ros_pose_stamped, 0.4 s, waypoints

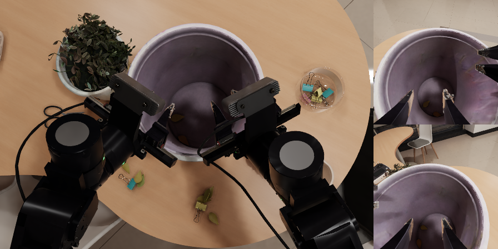R 567 -3 298, 72 53 -44, 50 -84 -20, 38. L 560 110 306, 69 -46 -56, -55 -84 1, 38. Camera 452 13 857, 13 9 -99, 4 -100 -8
right_pose: {position: {x: 0.5666, y: -0.0028, z: 0.2982}, orientation: {x: -0.830, y: -0.175, z: -0.481, w: 0.220}}
right_gripper: {position: 0.0378}
left_pose: {position: {x: 0.5599, y: 0.1099, z: 0.3060}, orientation: {x: 0.846, y: -0.250, z: 0.449, w: 0.141}}
left_gripper: {position: 0.0377}

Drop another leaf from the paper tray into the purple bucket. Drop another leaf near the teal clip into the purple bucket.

right_pose: {position: {x: 0.5657, y: -0.0030, z: 0.3015}, orientation: {x: -0.827, y: -0.177, z: -0.484, w: 0.224}}
right_gripper: {position: 0.0385}
left_pose: {position: {x: 0.5584, y: 0.1100, z: 0.3073}, orientation: {x: 0.843, y: -0.254, z: 0.451, w: 0.144}}
left_gripper: {position: 0.0382}
